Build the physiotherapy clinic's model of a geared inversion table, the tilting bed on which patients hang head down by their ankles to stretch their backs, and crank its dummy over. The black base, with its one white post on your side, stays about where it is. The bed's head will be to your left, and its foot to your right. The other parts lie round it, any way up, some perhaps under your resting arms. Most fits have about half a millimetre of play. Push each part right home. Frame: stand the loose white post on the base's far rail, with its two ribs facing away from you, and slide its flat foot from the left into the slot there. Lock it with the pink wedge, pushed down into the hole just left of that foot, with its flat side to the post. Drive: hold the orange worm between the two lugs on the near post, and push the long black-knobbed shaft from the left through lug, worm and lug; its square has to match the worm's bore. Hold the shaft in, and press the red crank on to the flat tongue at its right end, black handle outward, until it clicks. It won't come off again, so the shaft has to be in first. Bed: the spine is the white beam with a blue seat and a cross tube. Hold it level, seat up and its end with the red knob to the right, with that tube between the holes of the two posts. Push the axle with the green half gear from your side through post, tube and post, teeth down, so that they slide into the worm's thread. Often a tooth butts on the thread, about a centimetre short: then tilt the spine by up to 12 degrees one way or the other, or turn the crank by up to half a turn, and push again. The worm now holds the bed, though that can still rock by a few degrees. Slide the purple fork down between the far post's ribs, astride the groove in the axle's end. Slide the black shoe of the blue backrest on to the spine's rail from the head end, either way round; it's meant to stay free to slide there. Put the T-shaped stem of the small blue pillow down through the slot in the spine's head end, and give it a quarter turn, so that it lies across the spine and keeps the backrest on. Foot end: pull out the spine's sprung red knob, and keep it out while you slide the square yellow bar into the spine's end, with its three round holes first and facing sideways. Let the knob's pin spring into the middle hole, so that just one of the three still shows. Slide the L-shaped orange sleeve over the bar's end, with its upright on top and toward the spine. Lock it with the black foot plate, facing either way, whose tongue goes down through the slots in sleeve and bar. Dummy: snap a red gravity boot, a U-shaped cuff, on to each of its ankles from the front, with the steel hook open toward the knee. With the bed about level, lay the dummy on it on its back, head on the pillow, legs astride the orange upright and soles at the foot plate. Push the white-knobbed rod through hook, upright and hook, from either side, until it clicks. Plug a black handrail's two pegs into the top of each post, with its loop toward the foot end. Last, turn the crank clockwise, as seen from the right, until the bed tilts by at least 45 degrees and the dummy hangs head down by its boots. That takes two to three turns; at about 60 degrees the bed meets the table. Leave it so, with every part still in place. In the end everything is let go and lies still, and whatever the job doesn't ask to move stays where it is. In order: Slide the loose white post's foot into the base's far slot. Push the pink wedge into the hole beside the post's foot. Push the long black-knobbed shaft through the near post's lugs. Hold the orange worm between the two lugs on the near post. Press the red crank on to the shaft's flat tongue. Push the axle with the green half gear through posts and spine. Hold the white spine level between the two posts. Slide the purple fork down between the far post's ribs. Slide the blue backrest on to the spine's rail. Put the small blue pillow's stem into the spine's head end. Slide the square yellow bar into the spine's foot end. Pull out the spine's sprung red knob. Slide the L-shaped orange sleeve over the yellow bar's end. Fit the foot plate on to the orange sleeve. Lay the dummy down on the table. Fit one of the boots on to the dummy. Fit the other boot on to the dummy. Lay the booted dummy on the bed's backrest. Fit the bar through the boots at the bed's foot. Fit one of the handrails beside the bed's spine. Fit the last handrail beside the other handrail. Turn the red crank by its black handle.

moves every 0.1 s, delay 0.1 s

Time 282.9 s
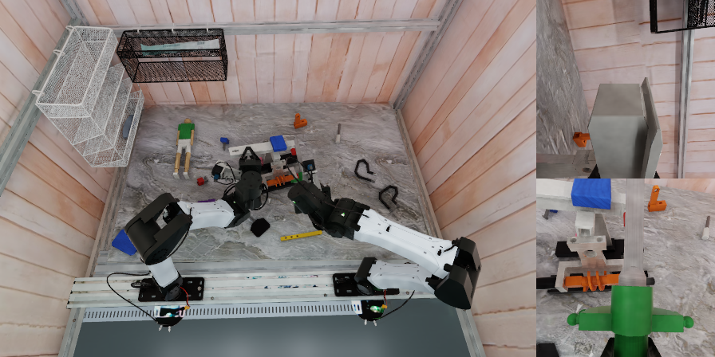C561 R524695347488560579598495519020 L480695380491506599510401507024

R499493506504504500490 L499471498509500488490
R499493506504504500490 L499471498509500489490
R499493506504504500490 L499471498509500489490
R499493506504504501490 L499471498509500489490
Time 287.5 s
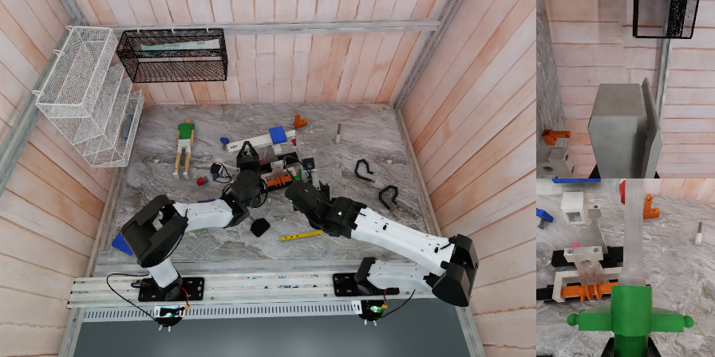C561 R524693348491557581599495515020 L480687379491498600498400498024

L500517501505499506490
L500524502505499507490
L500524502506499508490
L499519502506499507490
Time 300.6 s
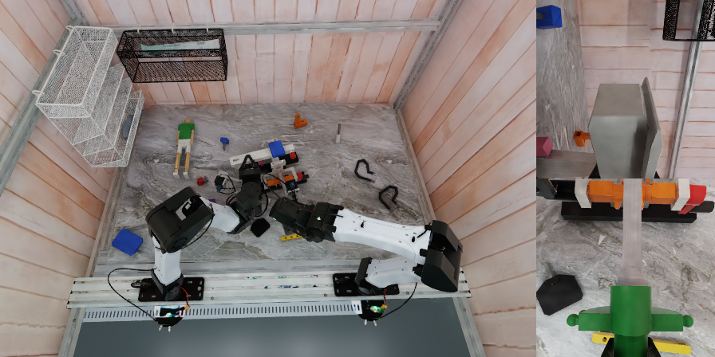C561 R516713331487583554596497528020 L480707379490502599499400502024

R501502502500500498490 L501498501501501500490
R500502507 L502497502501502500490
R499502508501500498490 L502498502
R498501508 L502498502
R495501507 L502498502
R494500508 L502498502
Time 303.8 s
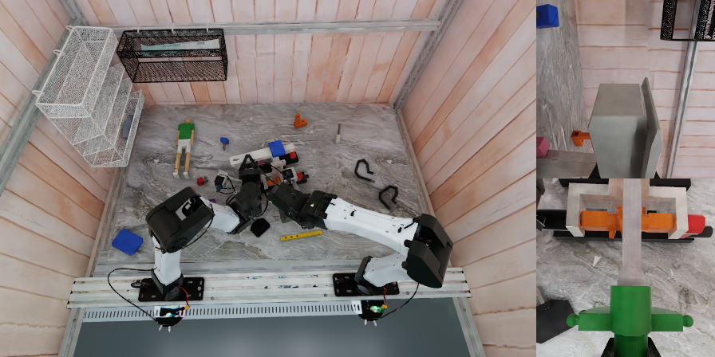C561 R514714341489583554596495527020 L480706379490501599498400501024

R493499511
R493500510
R493500510
R492500511
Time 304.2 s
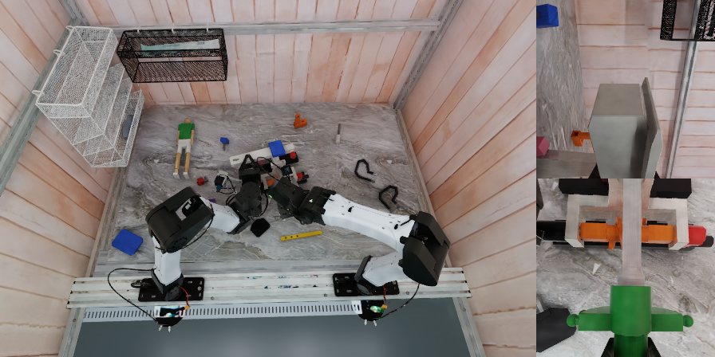C561 R513714344489583554596495528020 L480706379490501599498400501024

R492500511
R493500508
R494500506
R497499503
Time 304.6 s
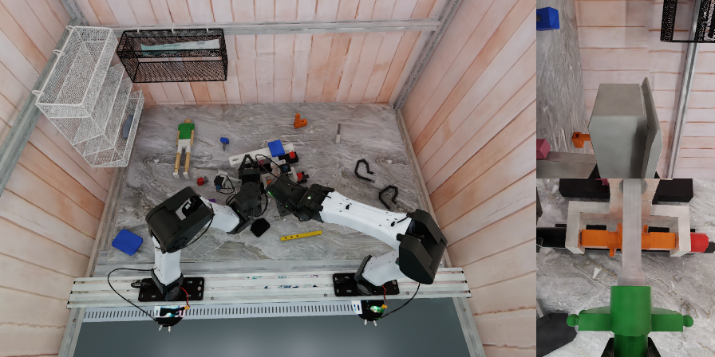C561 R513714345488584554596495528020 L479706379489501599499400501024

R498499500
R498499500
hold
R498499501
R498499500
hold
R498499501
R498499500
hold
hold
R498499500
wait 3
R497500506 L504500501500501500490
R495500512 L508500502500503500490
R494499516501500501490 L509500502500503500490
R492499518 L510499501500504500490
R492499519 L509499501500503499490
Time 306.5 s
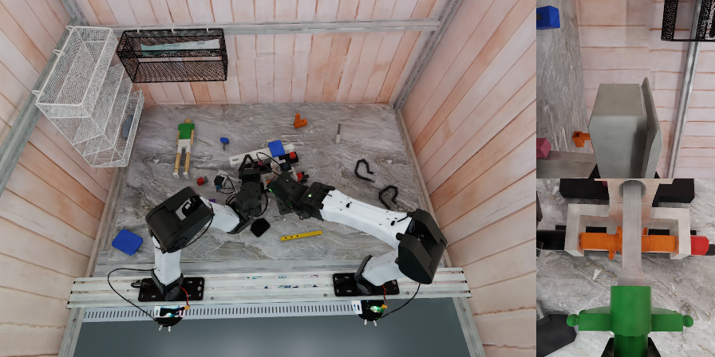C561 R513714347488584553596496529020 L479706379490502599499400502024

R491498520 L509498501500503499490
R492498517 L504499500500501499490
R493499515503501501490 L499499500500500500490
R495499509
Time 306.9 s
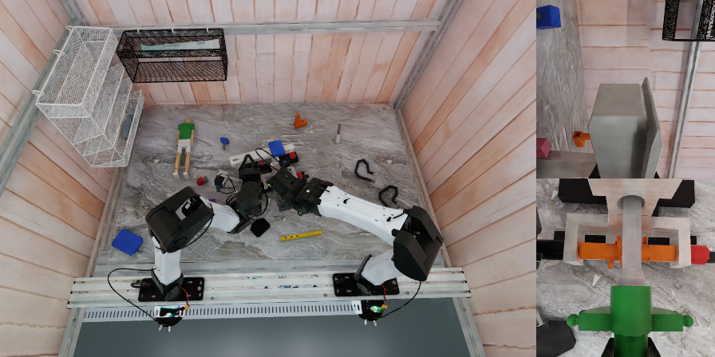C561 R512714349488585552596496529020 L480706380490502599499400502024

R497500505502501501490
R497500505
R497500505
R497500505
R497500505
R497500505
R497500505
R497500505
R497500505
R497500505
R497500504
R498500504
R498500504
R498500504
R498500504
R498500504
R498500504
R497500507 L505502499500501500490
R497499509 L509503499500503501490
R496498512 L508505498500502502490
R495498515502501502490 L508506497
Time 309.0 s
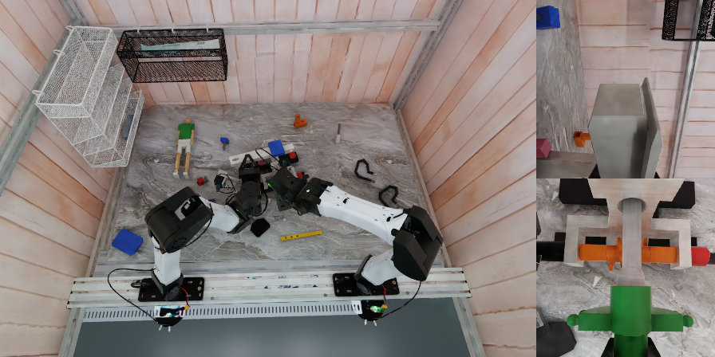C561 R512714349488584552596496529020 L479706380490502599499400502024

R494498517 L508506497
R494498518 L508507497
R494498518 L508507497
R494498519503500501490 L508507497
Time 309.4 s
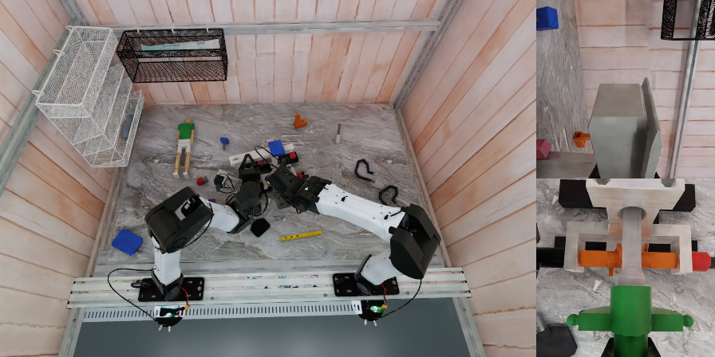C561 R511714351488584552596497528020 L479706380490502599500400502024

R494498516503500501490 L504504499500501499490
R495498514503500501490 L500500500500499498490
R497500510502500501490
R498501507501500500490
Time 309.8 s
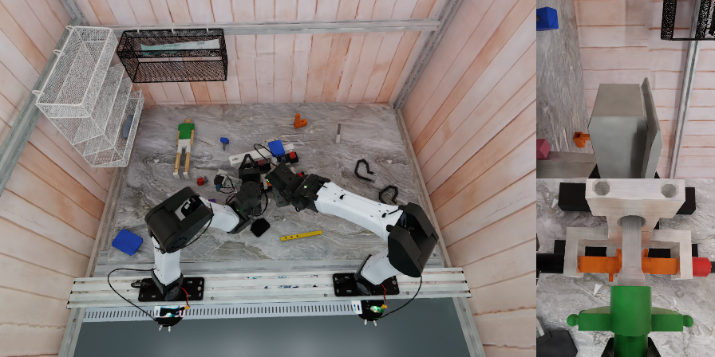C561 R511714352488584552596497528020 L479706380490502599500400502024

R498501506
R499501506
R499501507
R499501506
R499501506
R498501506
R499501506
R499501506
R499501506
R499501506
R498501506
R498501506
R498501506
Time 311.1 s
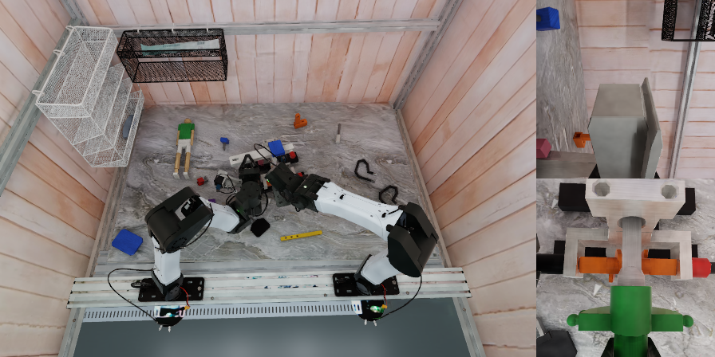C561 R511714352488584552596496528020 L479706379489502599500400502024

R499501503 L501500500501501499524
R500501500500500500490 L501500500501501499524
L502500493500501500520
R501500497 L498504489498499504500
R501500497 L494506483498498506500
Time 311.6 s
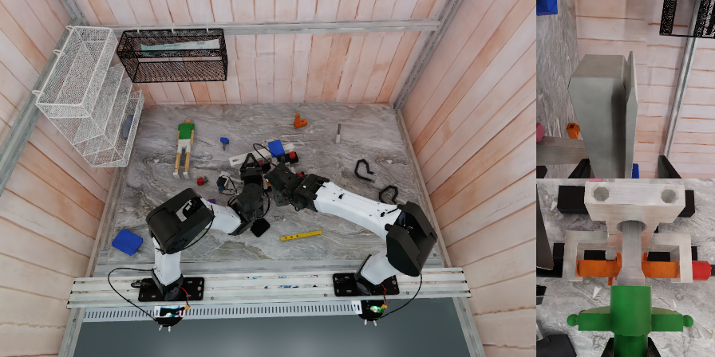C561 R510714353488584553596496528020 L483705377492501600494400500046

R501500497 L491507478497497507500
R501500497 L488509478497495508500
R501500497 L486508480497494508500
R501500497 L485507489497494508500
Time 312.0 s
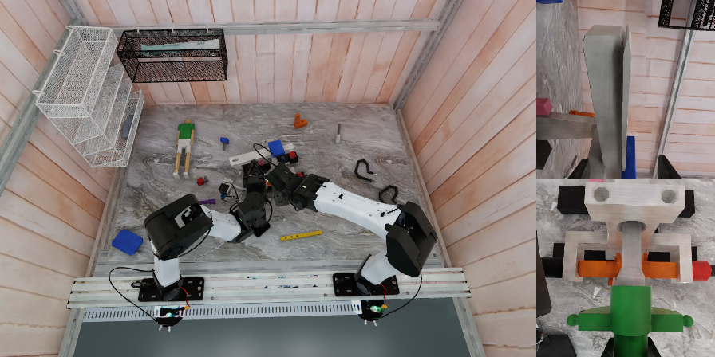C561 R510714353488584553596496528020 L485704370495501600493400501046

R501500497 L483507496498495508500
R501500497 L483508501498495508500
R501500497 L484510502497496508500
R501500498 L486510503497496509500
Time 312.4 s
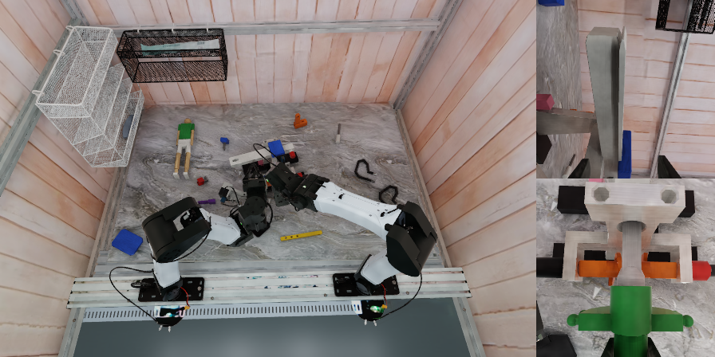C561 R510714353488584553596496528020 L485703367493501600492400500046

R501500498 L486510503497496509500
R501500498 L486510503497496509500
R501500498 L486510503497496509500
R501500498 L487510503497497509500
R501500498 L487510503497497509500
R501500498 L487510503497497509500
R501500498 L487510503497497509500
R501500498 L487510503497497509500
R501500498 L489508502497497508500
R501500498 L491506502498497507500
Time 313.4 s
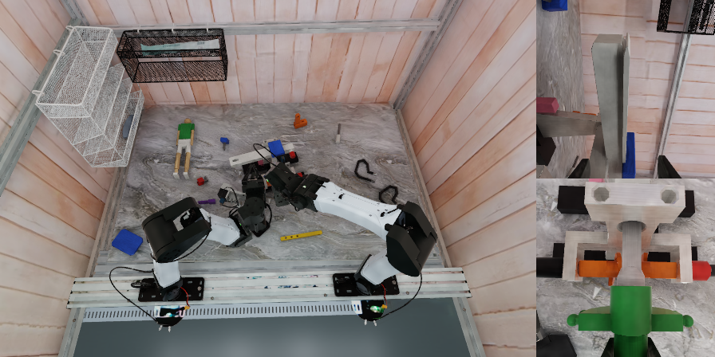C561 R510714353488584553596496528020 L484704367493501600494400501046

R501500498 L494503502499498505500
R501500498 L495503502499498504500
R501500498 L495502502499499503500
R501500498 L495502502
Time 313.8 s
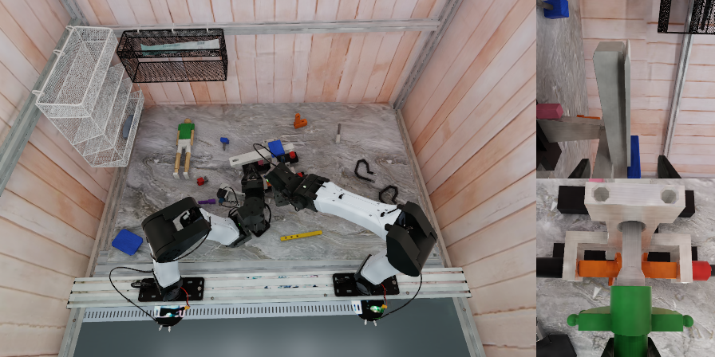C561 R510714353488584553596496528020 L483705367492502600497400502046

R501500498 L496502502
R501500498 L496502502
R501500498 L497502502
R501500498 L497502502
L497503502
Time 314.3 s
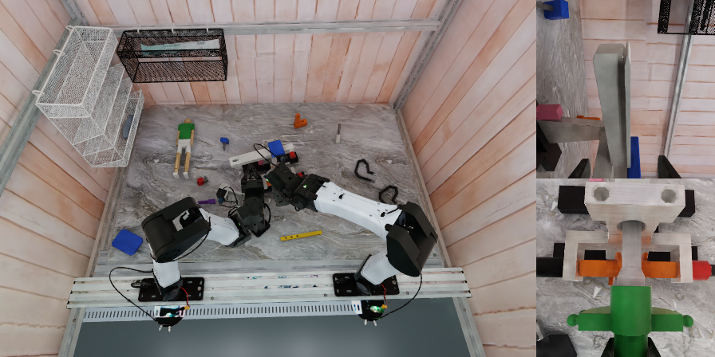C561 R510714353488584553596496528020 L483705367492502600497400502046

L497502502
L497502502
L497502502
R499500502499499500490 L497503502
R498500504 L497503502
R497499506 L497502502
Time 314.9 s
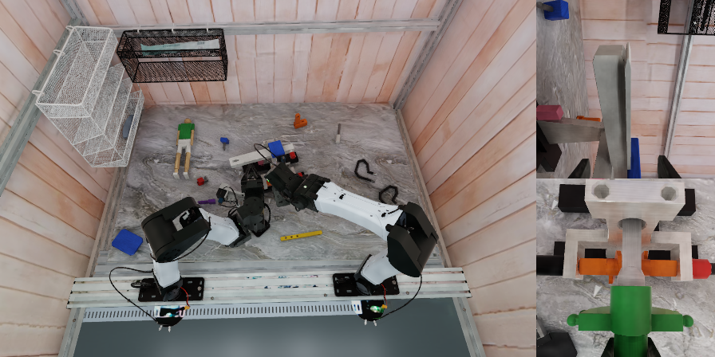C561 R511714352487584552596497528020 L483705367491502600497400502046

R496498509500499501490 L498502501
R495498511 L498502501
R494499512 L498502501
R494499512 L498502501
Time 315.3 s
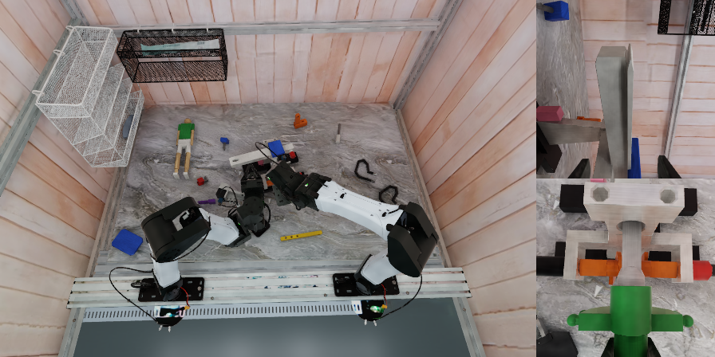C561 R511714353486585551596498529020 L483705367491502600498400502046

R494499511 L498502501
R495500511501501499490 L498502501
R496500511
R496500511
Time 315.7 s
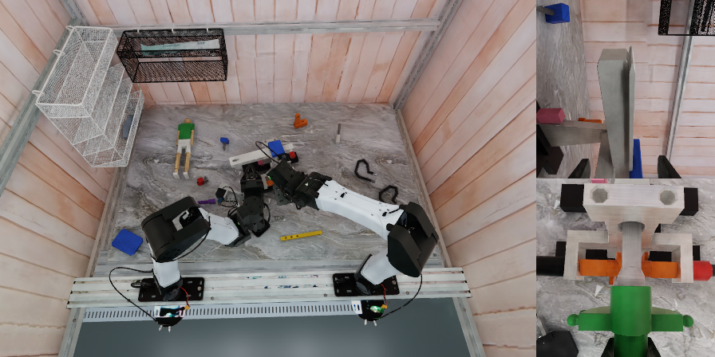C561 R511713353486585551596498529020 L482705368491502600499400502046

R496501511
R496501511
R496500511
R496500511
R496501511
R496501511
R496501511
R496501511
R496501511
R496501510
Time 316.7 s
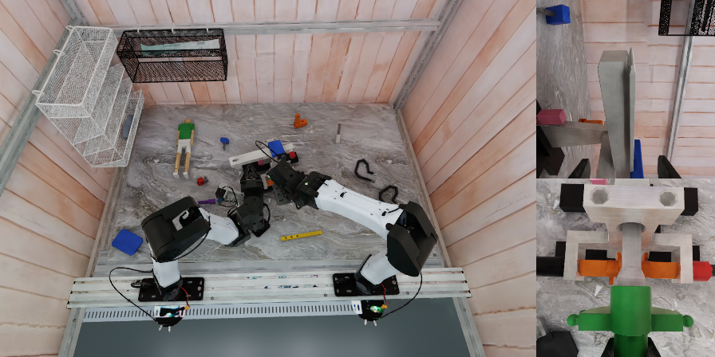C561 R511713353486585551596498529020 L482706368491502600499400502046

R497501507
R498501505
R498500503
R498500503
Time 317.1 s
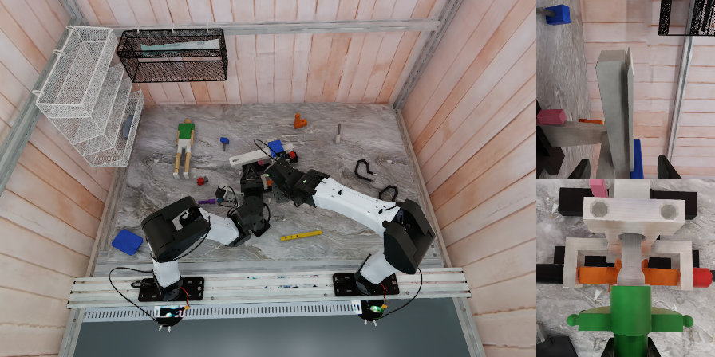C561 R510713355487585551596497528020 L482706368491502600499400502046

R498500503
R498500503
R498500503
R499500503
R499500502
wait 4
R498500502
R498500503499499500490
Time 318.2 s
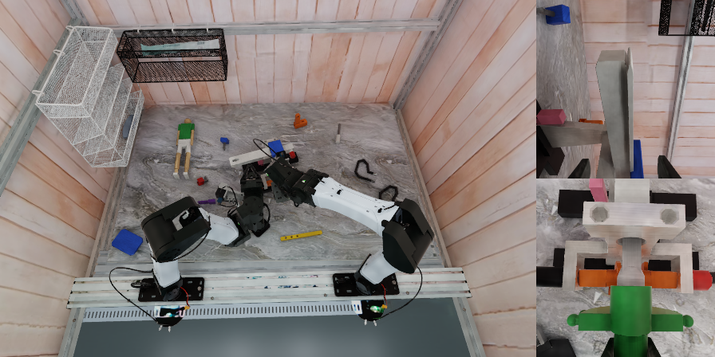C561 R510714355487585551596497528020 L482706368491502600499400502046

R498500505
R497499507500499500490
R498499506
R498499506501500500490
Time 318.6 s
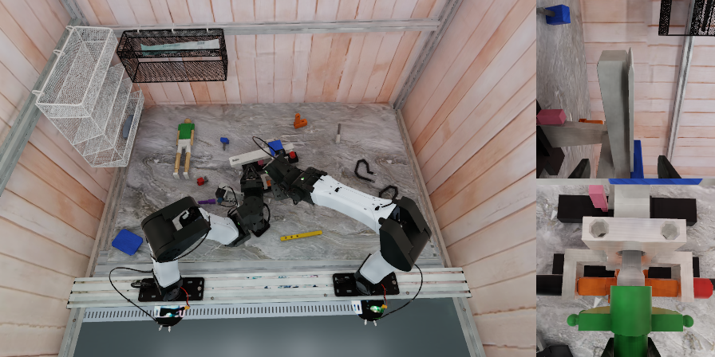C561 R509714357487585552596497528020 L482706368491502600499400502046

R498499505
R498499504
R499499502
R499500501
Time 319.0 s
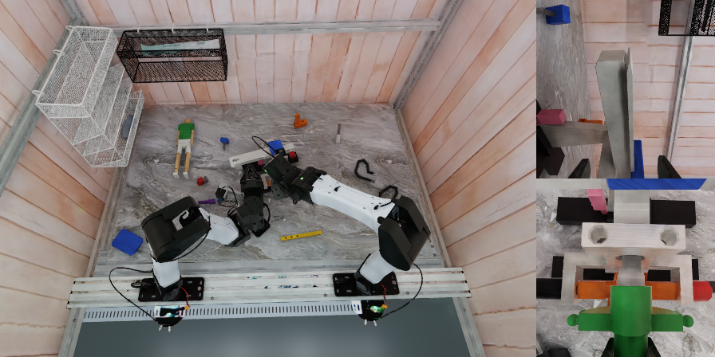C561 R509714358488584552596497528020 L482706368491502600499400502046

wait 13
R498501500499499501490
R498502499497498501490
R497501502498498501490
R495500505498498502490
R495500505498498502490
R496499502
R496499501
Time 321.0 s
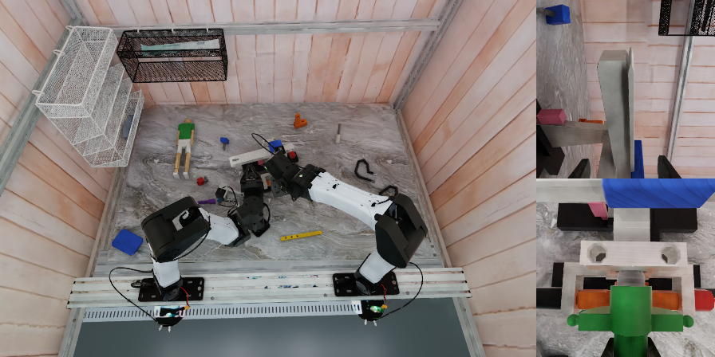C561 R508714360487584552596498528020 L482706368491502600499400502046

R496499502
R496500502
R496500501
R498500500500499500490
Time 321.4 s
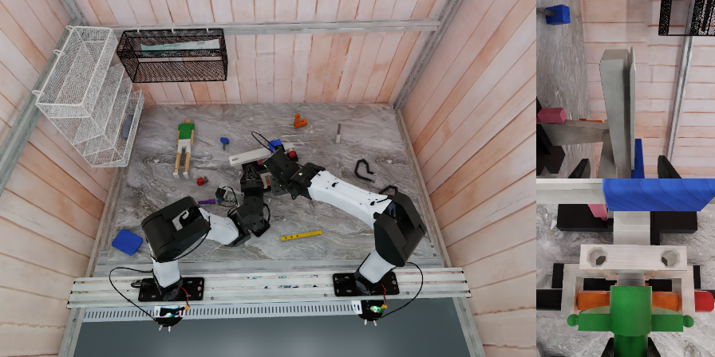C561 R508714361487585552596498528020 L482706368491502600499400502046

R500500499501501499490
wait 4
R498495498501500501490
R496491498502499503490
R497491499502499503490
R498491500503500503490
R498490504503500503490
R497489508504500503490
R497489509504500503490
R495488509504499504490
R494488510504499504490
R494488510504499504490
R493488510504499504490
R493488510504499504490
R496494507502500502490
R499501503500500500490
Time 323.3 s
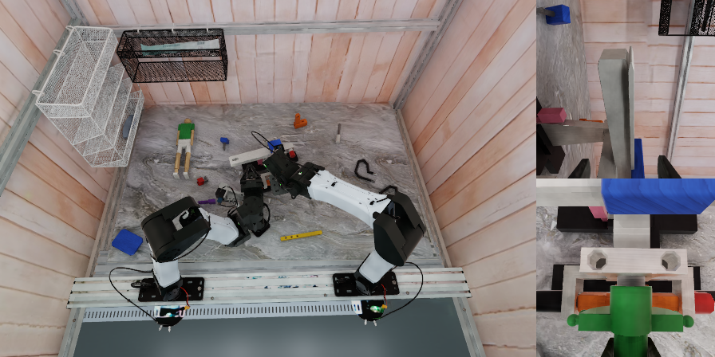C561 R508714362487585552596498528020 L482706368491502600499400502046

R499501503
R499500503
R499500503
R499500503
R499501503
R499500503
R499500503
R499500503
R499500503
R499500503
R499501503
R499501503
R499500503
R499501501 L500498499499502504500
R499501499 L501496497498505509500
L495490496496506515500
L490483497496507519500
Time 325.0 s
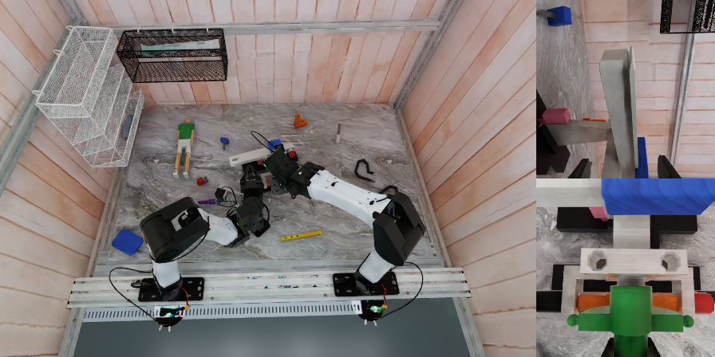C561 R508714362487585552596497528020 L481706367492504600504400504046

L486481495495509525500
L486485493493511532500
L489492491491513537500
L491496491491515540500
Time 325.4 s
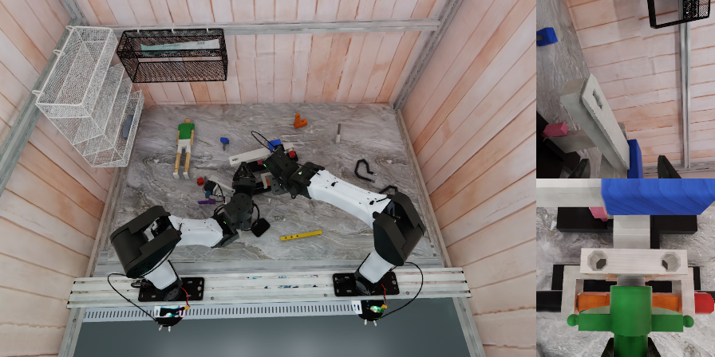C561 R508714362487585552596497528020 L476698365498506600523403506046

L493503492490516541494
L494509492489517542494
L498507493490518541495
L501504494491520540500
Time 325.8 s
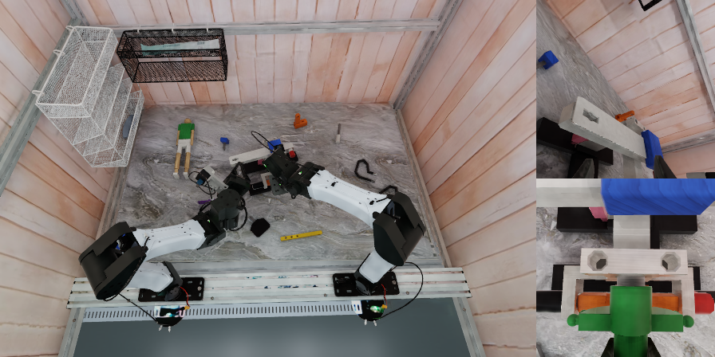C561 R508714362487585552596497528020 L472695363509514599555417507041

L502504494491521539500
L504503495491522538500
L506502495491524537500
L506502495491525536500
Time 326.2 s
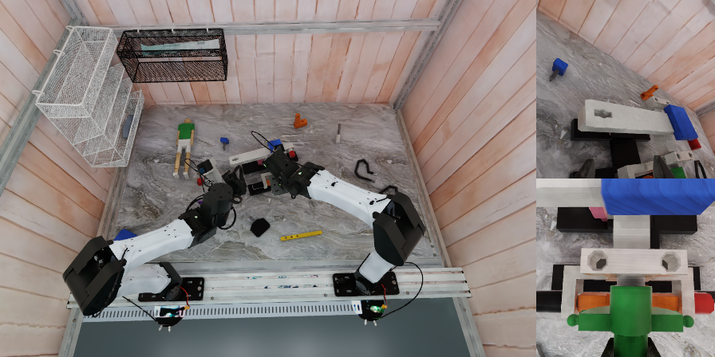C561 R508714362487585552596497528020 L470696362519528594582442501040

L507506495490527535494
L509508495489528535494
L511506495489530533495
L512502496489532531500
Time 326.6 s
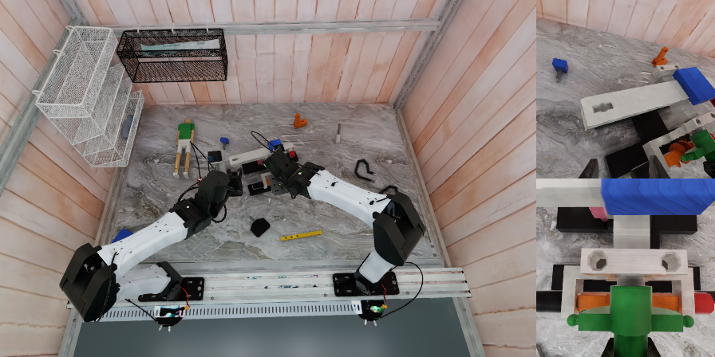C561 R508714362487585552596497528020 L470697362527545585594471485034

L513501498489534528500
L515499499489536526500
L518498502489538522500
L520497505490539520500
